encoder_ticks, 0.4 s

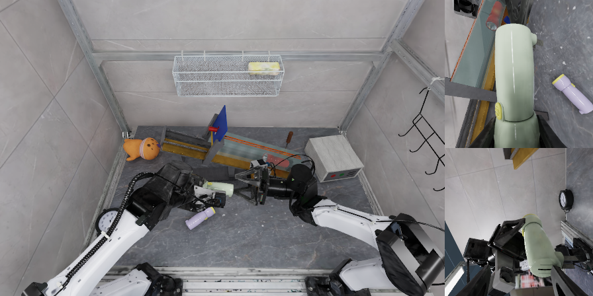R joints 35 81 40 43 -49 101, 247 22 277, 11 99 1, -18 3 -98, 67. L joints -36 59 62 -48 -1 71, 247 133 260, 57 -42 -70, -73 12 -67, 44. Camera -114 72 896, 63 0 -77, -1 -100 0
2445,2973,2500,2540,1488,3201,67,1644,2723,2755,1506,2042,2855,44

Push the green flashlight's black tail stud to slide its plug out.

2447,2976,2510,2527,1485,3194,81,1643,2722,2754,1531,2054,2850,0
